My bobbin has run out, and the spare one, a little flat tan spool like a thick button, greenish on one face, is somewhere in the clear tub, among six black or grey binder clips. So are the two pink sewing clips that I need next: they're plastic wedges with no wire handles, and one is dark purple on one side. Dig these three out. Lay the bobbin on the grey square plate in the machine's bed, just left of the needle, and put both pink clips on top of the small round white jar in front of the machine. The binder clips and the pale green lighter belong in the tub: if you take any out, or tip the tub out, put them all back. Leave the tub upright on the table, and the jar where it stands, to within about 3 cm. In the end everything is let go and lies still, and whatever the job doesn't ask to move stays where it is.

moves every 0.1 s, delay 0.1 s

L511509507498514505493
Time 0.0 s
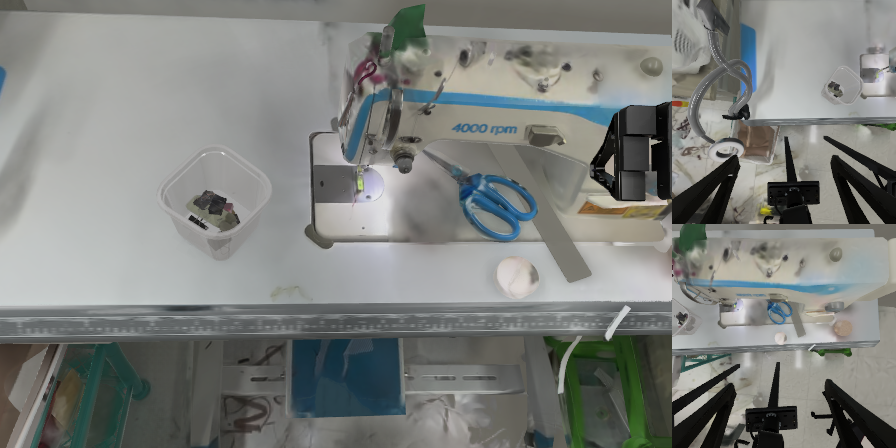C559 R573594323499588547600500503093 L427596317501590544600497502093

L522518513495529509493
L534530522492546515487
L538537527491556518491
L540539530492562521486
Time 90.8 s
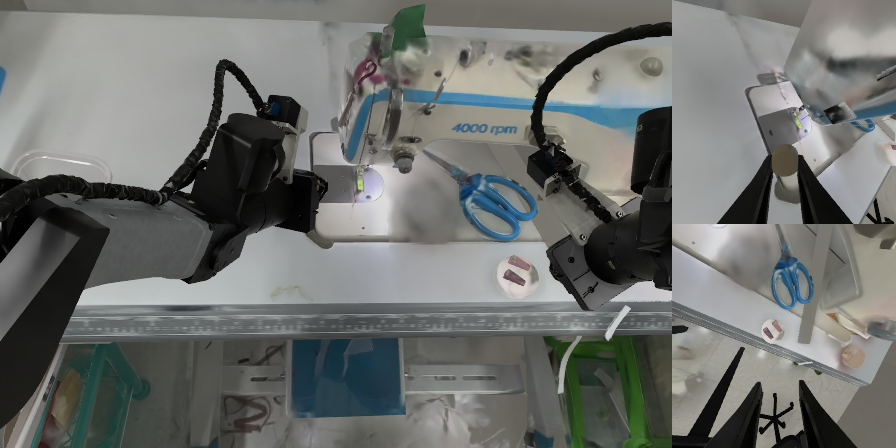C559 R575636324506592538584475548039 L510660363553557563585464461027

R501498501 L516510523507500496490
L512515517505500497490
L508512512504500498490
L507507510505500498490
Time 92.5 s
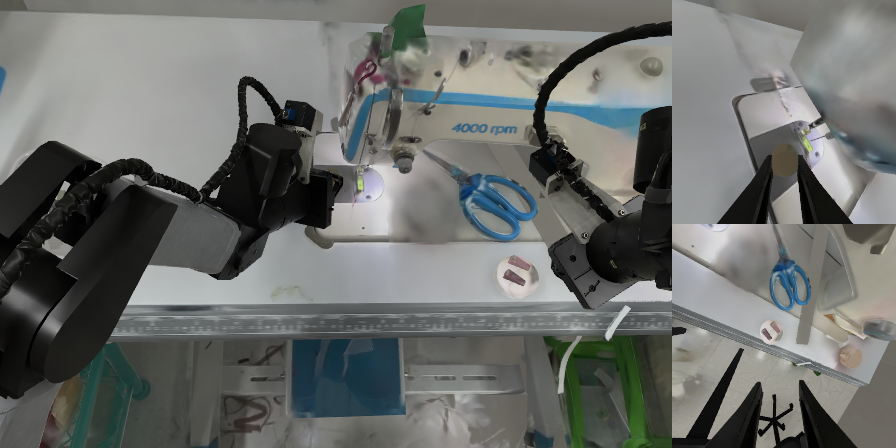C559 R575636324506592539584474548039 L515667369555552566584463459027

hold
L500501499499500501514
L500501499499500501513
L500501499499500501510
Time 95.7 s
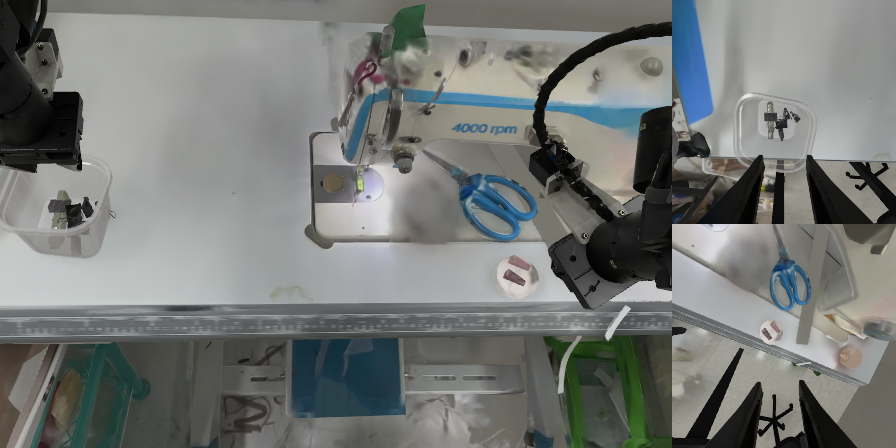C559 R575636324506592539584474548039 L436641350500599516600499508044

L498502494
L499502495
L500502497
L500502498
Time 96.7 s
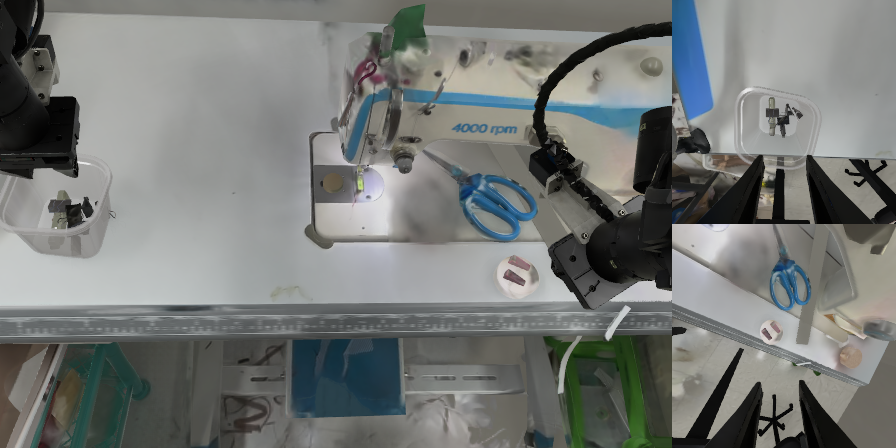C559 R575636324506592539584474548039 L436641349500599514600499508044

hold
L497510501497500500507
L494520502494500500507
L494529502494500500512
L497531503497501500509
L500529503500501500514
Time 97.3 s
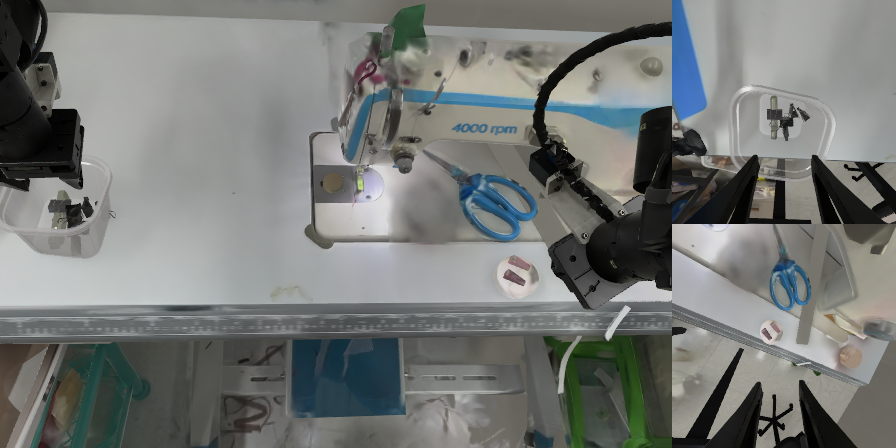C559 R575636324506592539584474548039 L434648348500600507600499509057

L501528505502501500509
L506524508503501500509
L510520510503501500505
L517511510503501500500
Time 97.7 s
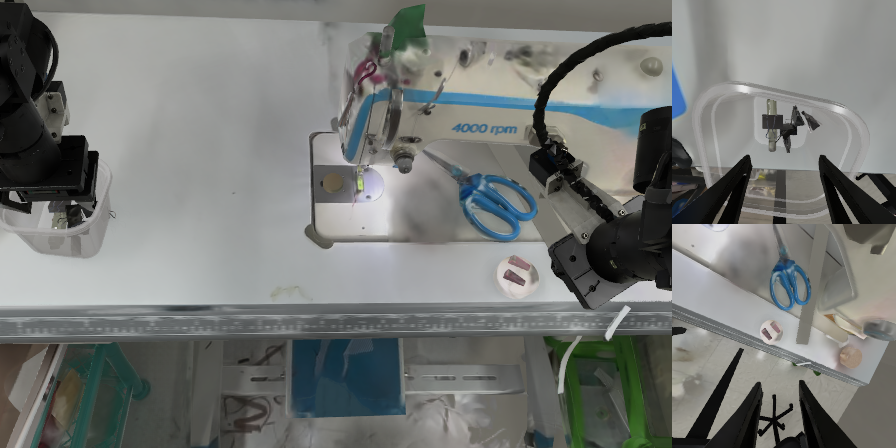C559 R575636324506592539584474548039 L434658347500600506600500509072

L522505510503501500500
L534502508
L543502507
L549501507
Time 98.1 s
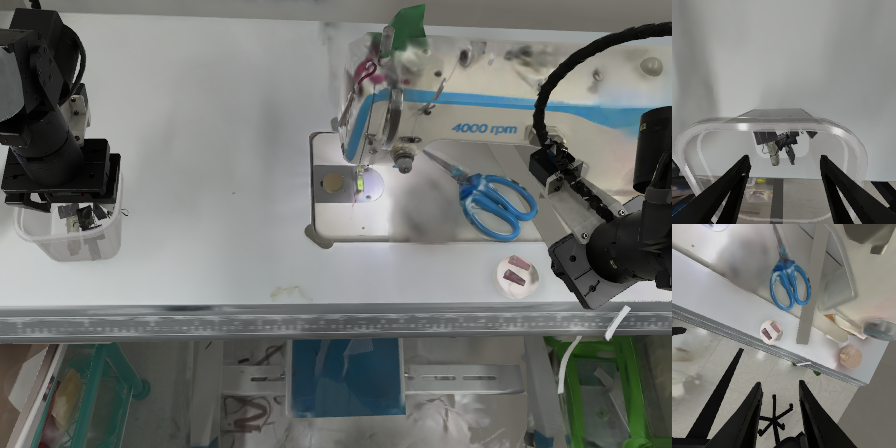C559 R575636324506592539584474548039 L442659349499600507600500506072

L552500509502498499500
L551497511502497499500
L550495511502496499500
L549495510502496499500
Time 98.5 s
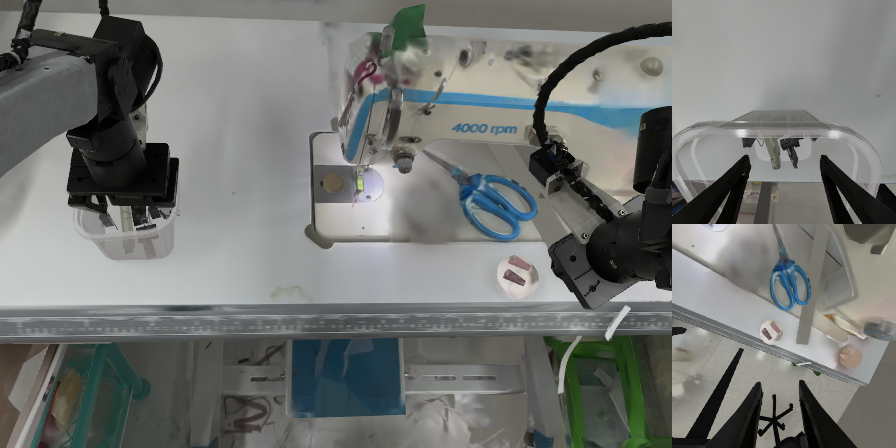C559 R575636324506592539584474548039 L459660351500600508600500505072

L549496507501496499500
L542497504500496500500
L535497504500496500500
L528498503500497500500
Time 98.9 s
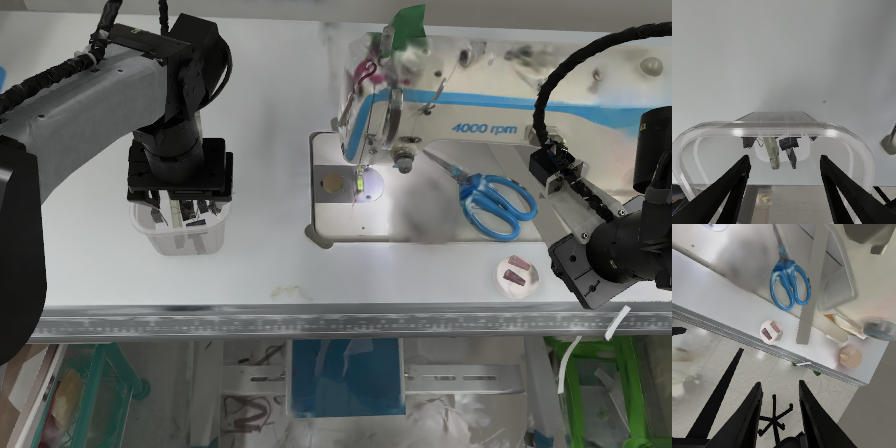C559 R575636324506592539584474548039 L473660353500600509600499505072

L524497503500497500500
L517497502
L512497502
L503495501500498500478
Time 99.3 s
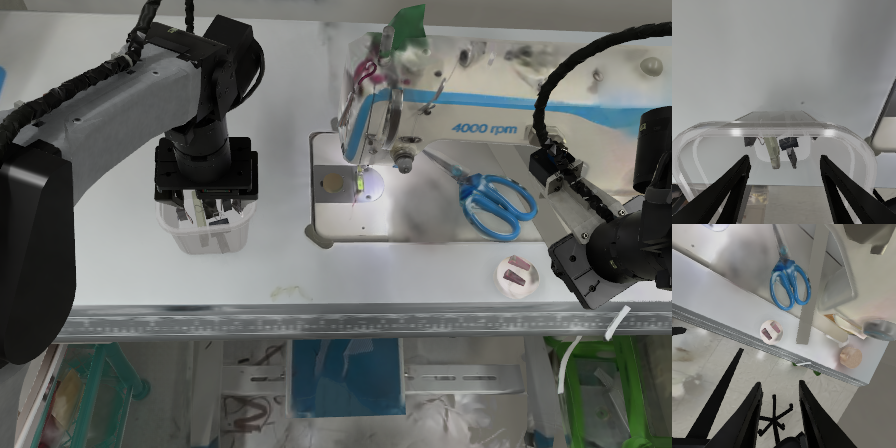C559 R575636324506592539584474548039 L477660353500600508600500507072

L499494501501499500478
L499476503506499498488
L502458505510500496500
L499437503516500494500
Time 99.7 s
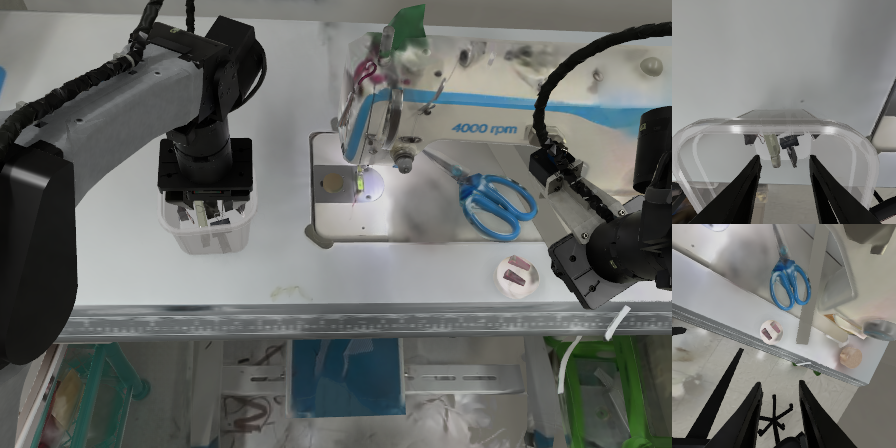C559 R575636324506592539584474548039 L477659352500600509600499507051

L496420502521500492500
L483425489522500492500
L473439481522500492500
L469457477519501493500
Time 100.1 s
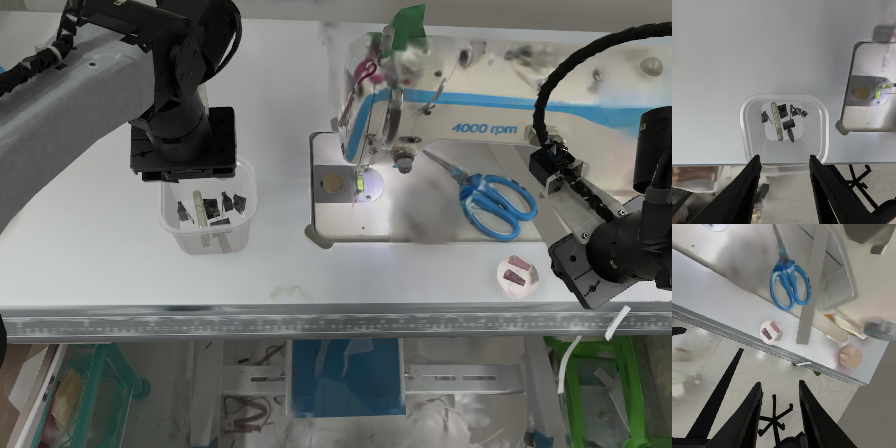C559 R575636324506592539584474548039 L472639348506596526599492508051

L472465482518502493500
L488473495514503494500
L500480504511504495500
L508486509508504496500
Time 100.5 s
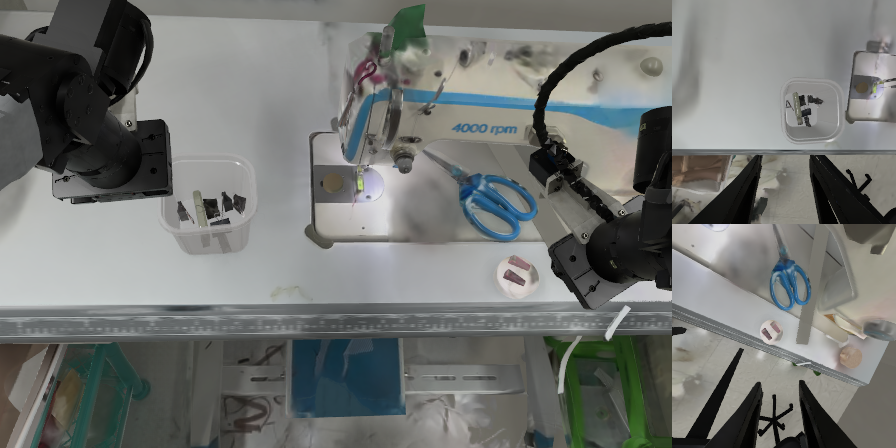C559 R575636324506592539584474548039 L462632342508593536599488508051

L508490507506503497500
L507490505505503497500
L507490504504502497500
L506491503504502498500
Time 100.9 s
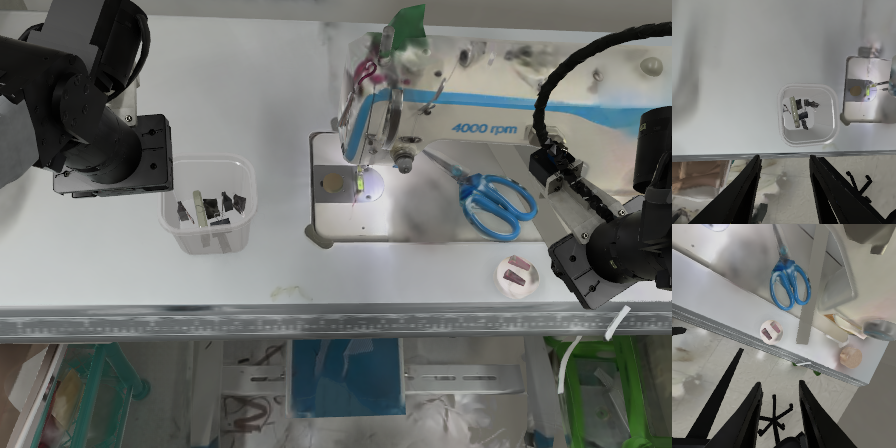C559 R575636324506592539584474548039 L463632343510592538599487506051

L504492502503501498500
L502493502
L501495501
L501497501
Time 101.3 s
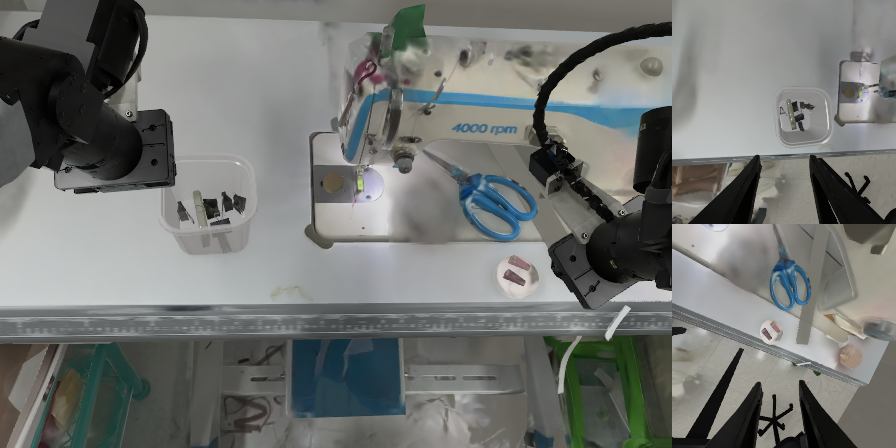C559 R575636324506592539584474548039 L464630343511591540599485505051

hold
hold
hold
hold
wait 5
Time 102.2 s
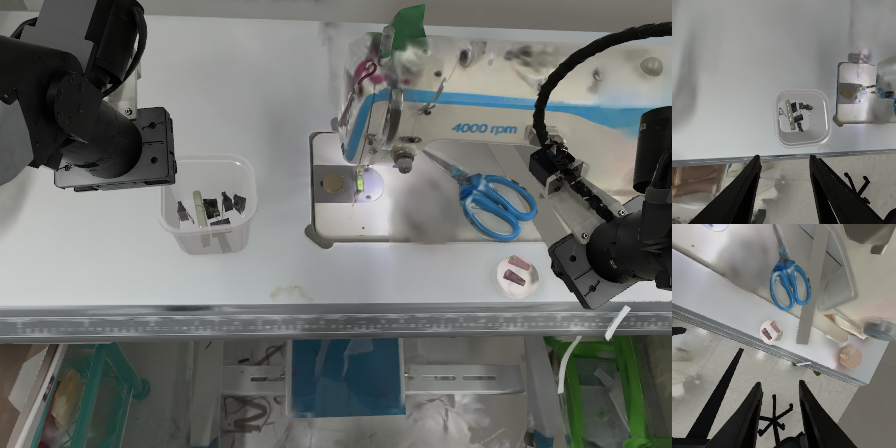C559 R575636324506592539584474548039 L464630344512591541599485505051

hold
L500502499
L500502499
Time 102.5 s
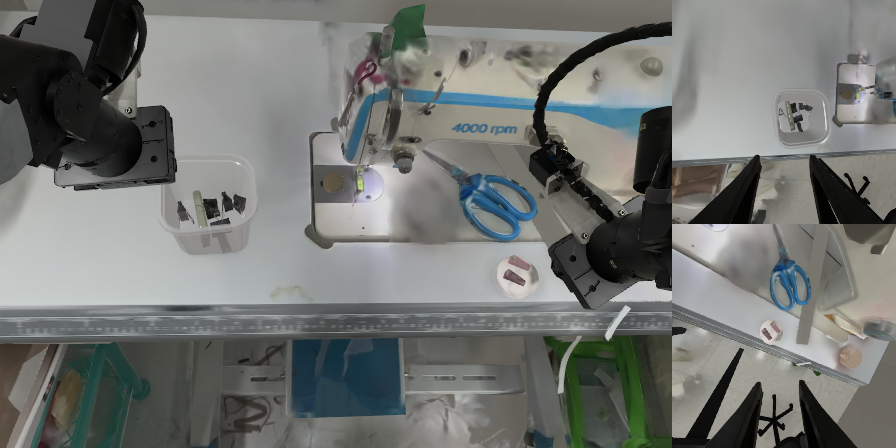C559 R575636324506592539584474548039 L464630344512591541599485505051

done
